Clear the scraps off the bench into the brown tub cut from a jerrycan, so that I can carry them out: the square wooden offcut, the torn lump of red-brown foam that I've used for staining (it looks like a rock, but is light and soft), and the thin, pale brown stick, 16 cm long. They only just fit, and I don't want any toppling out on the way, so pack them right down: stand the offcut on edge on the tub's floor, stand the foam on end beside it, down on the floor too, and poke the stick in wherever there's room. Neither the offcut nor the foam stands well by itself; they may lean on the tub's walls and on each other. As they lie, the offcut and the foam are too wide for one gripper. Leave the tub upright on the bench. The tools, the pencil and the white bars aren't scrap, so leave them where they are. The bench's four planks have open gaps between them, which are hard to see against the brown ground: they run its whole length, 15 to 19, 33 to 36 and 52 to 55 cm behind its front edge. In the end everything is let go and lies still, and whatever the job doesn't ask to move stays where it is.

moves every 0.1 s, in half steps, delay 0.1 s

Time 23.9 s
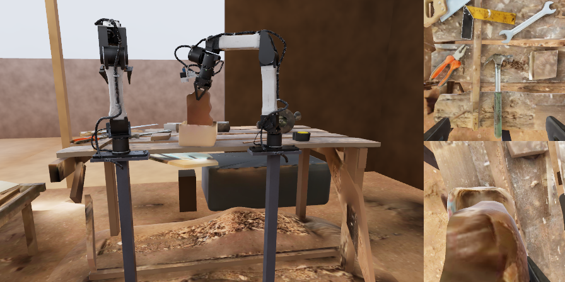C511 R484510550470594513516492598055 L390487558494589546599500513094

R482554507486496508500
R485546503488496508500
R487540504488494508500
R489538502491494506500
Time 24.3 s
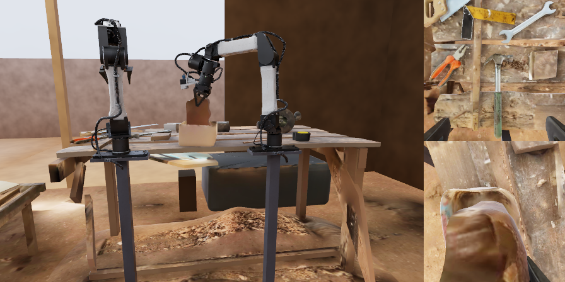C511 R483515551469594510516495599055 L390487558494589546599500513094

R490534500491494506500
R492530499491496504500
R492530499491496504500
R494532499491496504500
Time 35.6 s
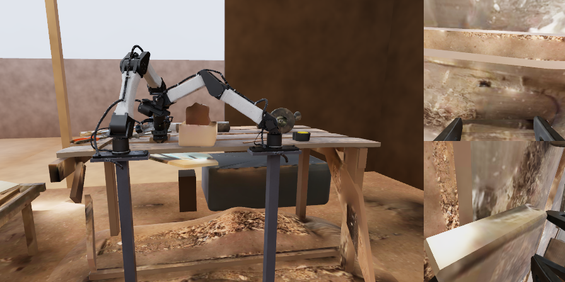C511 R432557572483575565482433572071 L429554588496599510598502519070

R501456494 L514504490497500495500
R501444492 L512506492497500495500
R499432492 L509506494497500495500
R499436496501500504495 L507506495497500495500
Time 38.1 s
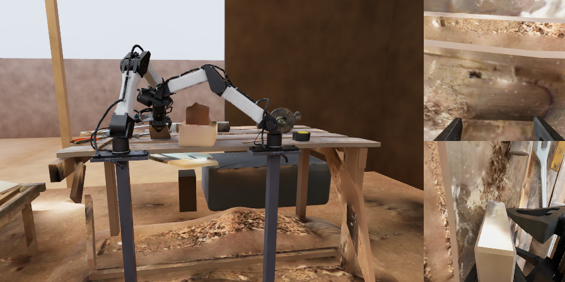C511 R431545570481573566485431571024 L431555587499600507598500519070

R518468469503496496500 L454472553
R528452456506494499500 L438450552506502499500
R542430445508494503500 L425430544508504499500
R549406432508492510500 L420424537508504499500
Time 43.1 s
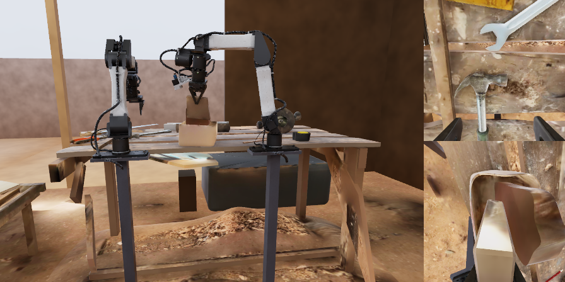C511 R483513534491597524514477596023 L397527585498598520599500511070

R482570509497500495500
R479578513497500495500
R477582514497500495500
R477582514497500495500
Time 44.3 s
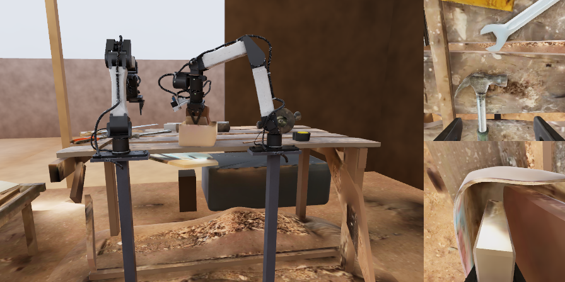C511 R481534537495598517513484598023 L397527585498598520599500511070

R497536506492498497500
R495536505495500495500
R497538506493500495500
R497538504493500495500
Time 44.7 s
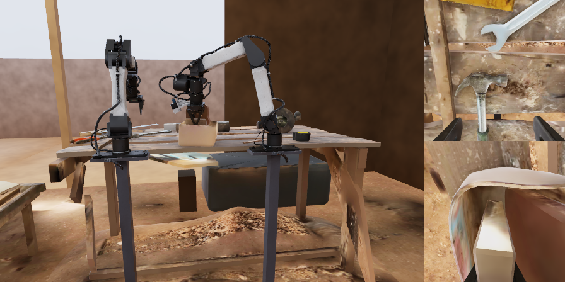C511 R481536538495599515513486598023 L397527585498598520599500511070

R499536504493500495500
R499532504495500495500
R499528504497500495514
R499526504497500495511
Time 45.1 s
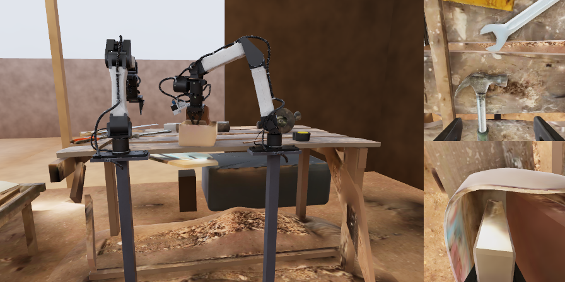C511 R481537538494599514513487598031 L397527585498598520599500511070

R500526502497500495506
R502526502497500493500
R504526503497500493500
R504524503497500493500
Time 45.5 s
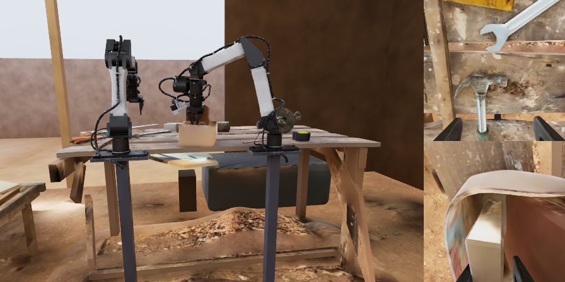C511 R480539538495599513512487598034 L397527585498598520599500511070

R504520503497500495500
R502510500
hold
hold
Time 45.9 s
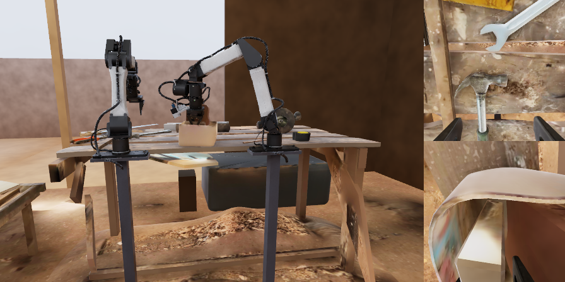C511 R481541539496599512512488599034 L397527585498598520599500511070

hold
R500494498
R500486500
R502468502
R499448504
R499428506
R501418504
R518420501500498498500
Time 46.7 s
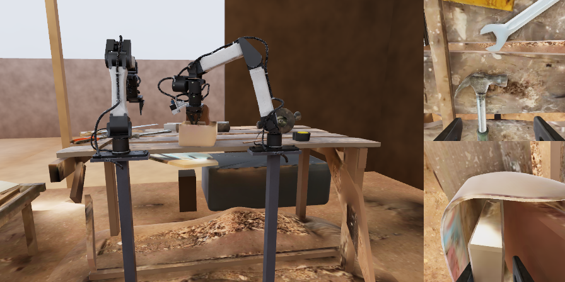C511 R479534540494599512513488599034 L397527585498598520599500511070

R535424496501494496500
R565436487498486498500
R587436481500480502500
R591440480499480504500
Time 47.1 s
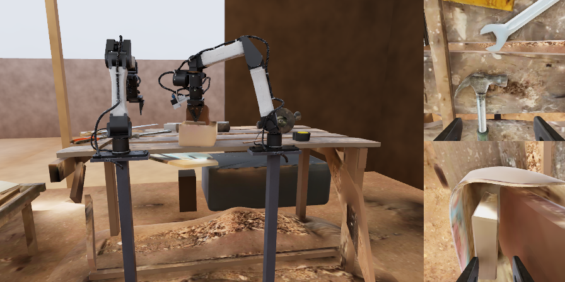C511 R484529539496599511508489599034 L397527585498598520599500511070

R594446474499476504500
R590456473497474504500
R588466473498474502500
R592468476497474504500
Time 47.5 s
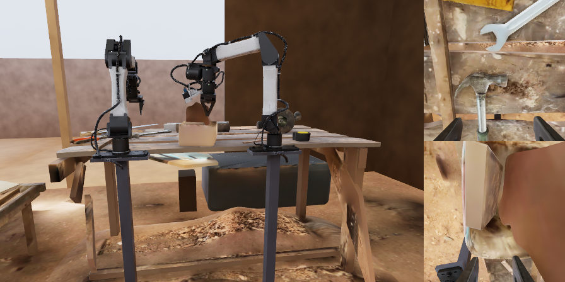C511 R497523537493599511497489599034 L397527585498598520599500511070

R593472478497472504500
R577478481497476504500
R575488487495474503500
R579500490493472503500
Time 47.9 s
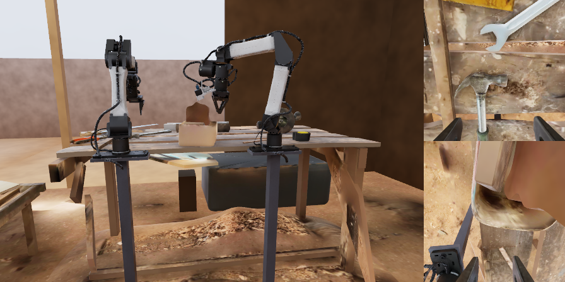C511 R509521535490599509487490599034 L397527585498598520599500511070

R587518499493470503500
R582526507493466507500
R553516501495472507500
R535524508494470509500
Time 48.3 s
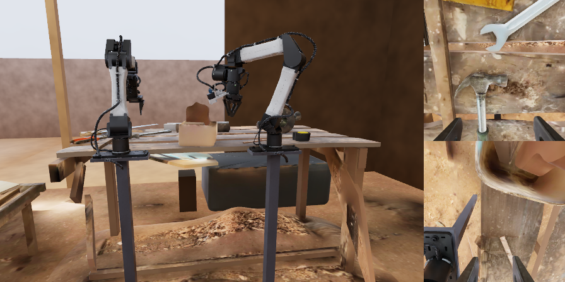C511 R524527538492600503479495598034 L397527585498598520599500511070

R530534515496468511500
R526532515496474511500
R527532519498472512500
R524534523500470514500
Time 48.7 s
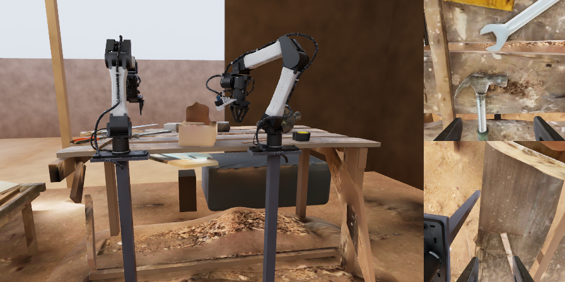C511 R529534540491600497469500595034 L397527585498598520599500512070

R521528520500474514500
R521530520500474512500
R515528521500472512500
R519534520496476509500
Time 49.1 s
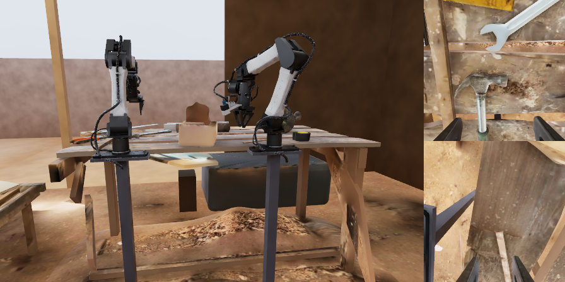C511 R535540545488599495462500592034 L397527585498598520599500512070

R510522512499480508500
R504518509498480510500
R505514507500482510500
R509516506497486508500
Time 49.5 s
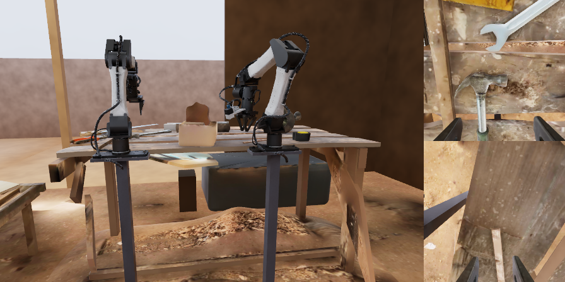C511 R538545548487599493455501589034 L397527585498598520599500512070

R506514503497488506500
R502510502497488506500
R502508500497490506500
R504508501497492506500
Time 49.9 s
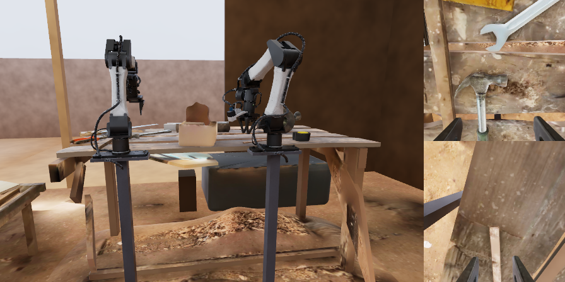C511 R540548549487599491451501587034 L397527585498598520599500512070

R504510499497492506500
R503508496497492506500
R499502494497494506500
R495498493497496506500
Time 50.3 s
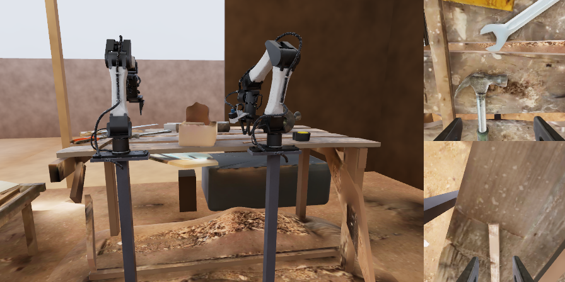C511 R542550550486599491449501586034 L397527585498598520599500512070

R495496493
R496496491
R496496491
R496496491
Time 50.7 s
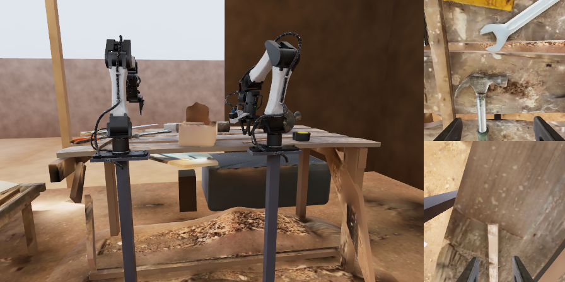C511 R541550550485598490448501586034 L397527585498598520599500512070

R497496491
R499496492
R501496494
R501496494
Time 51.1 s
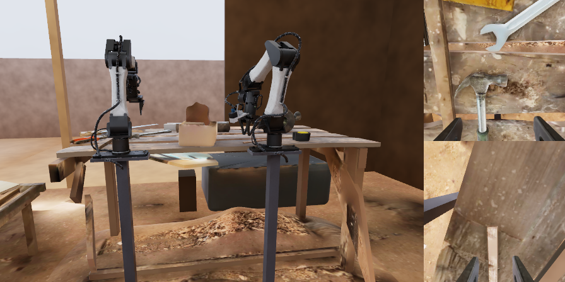C511 R541550550484598490448501586034 L397527585498598520599500512070

R501496494
R501496496
hold
hold
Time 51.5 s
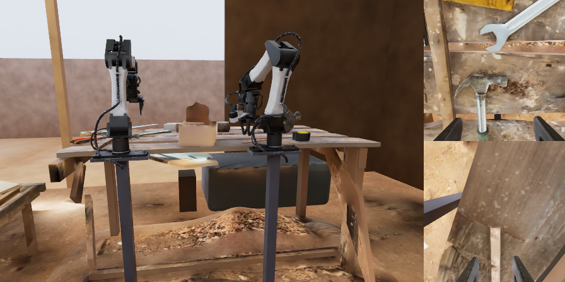C511 R541549549484598488448502586034 L397527585498598520599500512070

hold
hold
hold
hold
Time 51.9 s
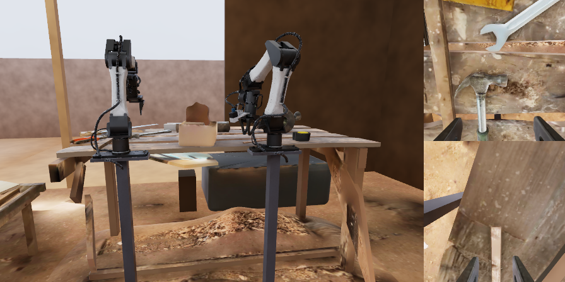C511 R541549549484598489448501585034 L397527585498598520599500512070

R500504502505500495500
R498508502508500491500
R498520500513500482495
R500532502517504471495
R503542507525506464500
R501544516531508461500
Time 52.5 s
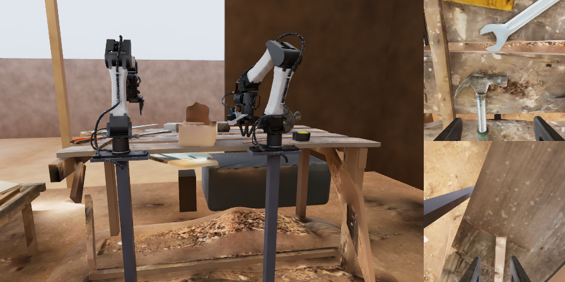C511 R539553545496600493444504583030 L397527585498598520599500512070

R508540524528512470500
R509534528522514480500
R511530530514514488500
R510530526512510492500
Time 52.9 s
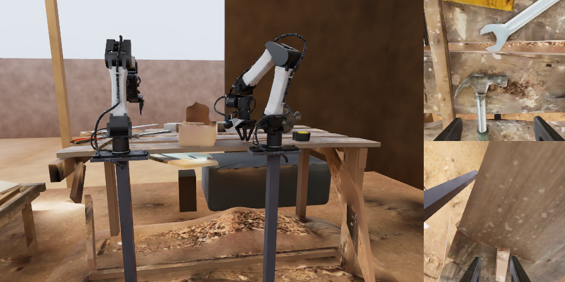C511 R539556546504600499446503584030 L397527585498598520599500512070

R508526522509506494500
R507520518509506494500
R507514519509504494495
R507514518507504493495
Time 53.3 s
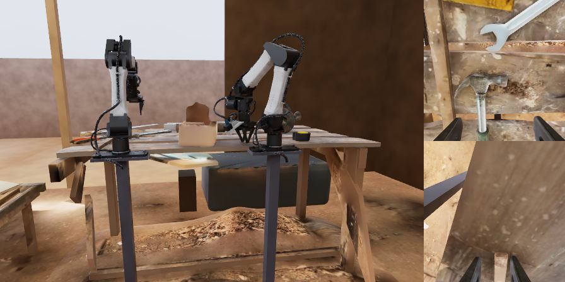C511 R539558546504600500446502584028 L397527585498598520599500512070

R507512516507504493490
R508512514505504493490
R506510511505504495490
R504506509505502497494
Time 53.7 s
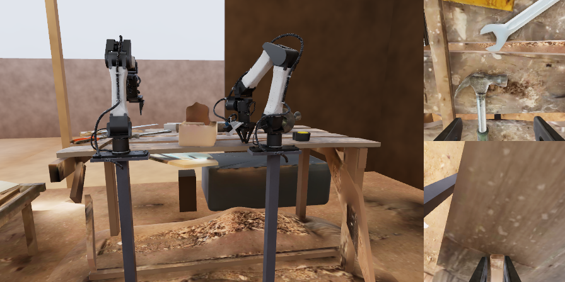C511 R539559547505600502447501585014 L397527585498598520599500512070

R505506507
R505506505
R505506505
R506506503
R506506503503502496495
R506506503501502496495
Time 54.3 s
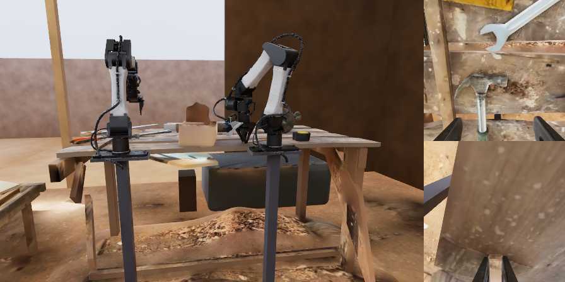C511 R539559548505600502448501585012 L397527585498598520599500512070

R506506503501500496495
R506506503501500496505
R506506503
R506506503
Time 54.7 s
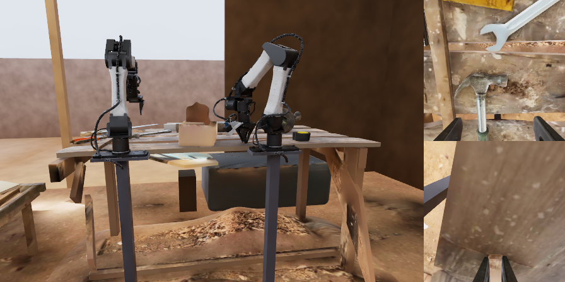C511 R539559548505600502448501585012 L397527585498598520599500512070

R506506503
R504494503
R504484503
R502456502502502498500
R498428500
R488404498504510511500
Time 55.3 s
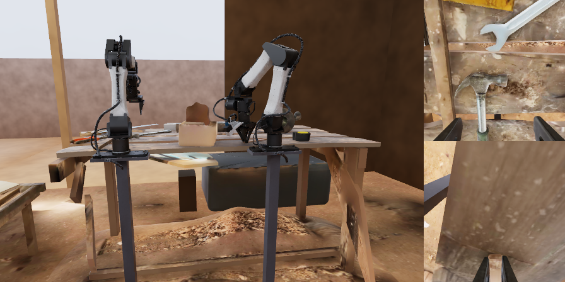C511 R539556548506600503449501586012 L397527585498598520599500512070

R481392493507518519500
R479394482505526527500
R474400473502532535500
R467404470499534540500
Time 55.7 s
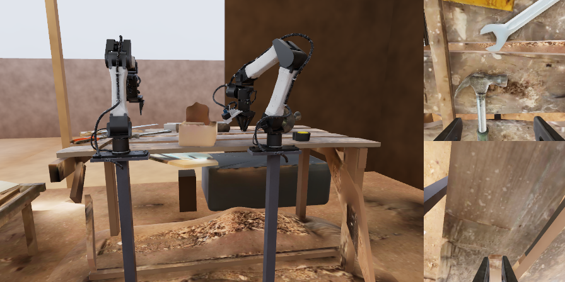C511 R536540550495599512461487591013 L397527585498598520599500512070

R463404469500534543500
R458402472502534545500
R456402472502536547500
R456400474504536547500
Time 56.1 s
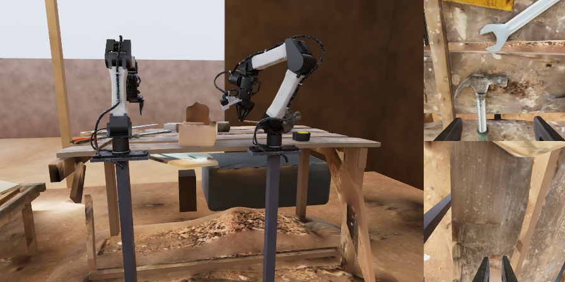C511 R532529548481597518479478595013 L397527585498598520599500512070

R456400476503536549500
R455398478505536550500
R455396480505536550500
R455394482507538552500
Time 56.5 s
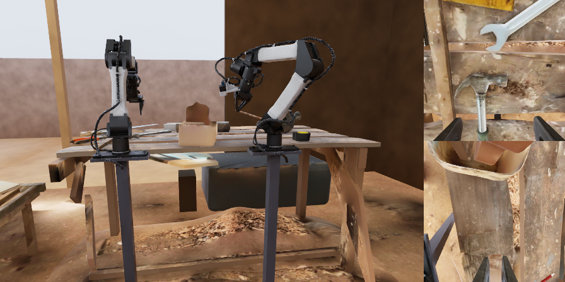C511 R527517545467591526500472596013 L397527585498598520599500512070

R458392486507540552500
R463396493509542552500
R463396502513544553500
R462402507514546555500
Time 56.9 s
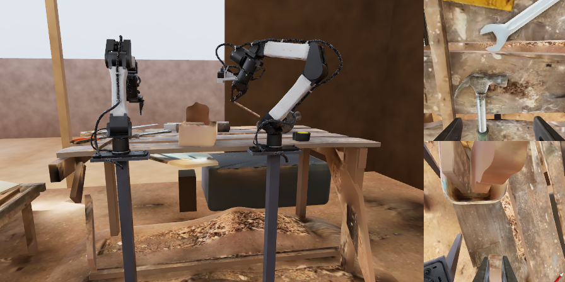C511 R521506541454582535523473594013 L397527585498598520599500512070

R459402515516546558500
R460404521516548560500
R459406525517548564500
R461412526517546566500
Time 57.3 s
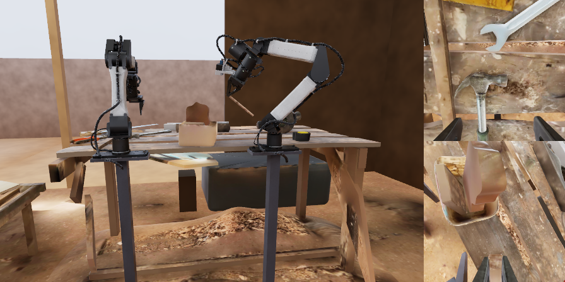C511 R515499541448571547543474586013 L397527585498598520599500512070

R463422528515546566500
R466440531513544563500
R464448530511542563500
R464452530511542565500
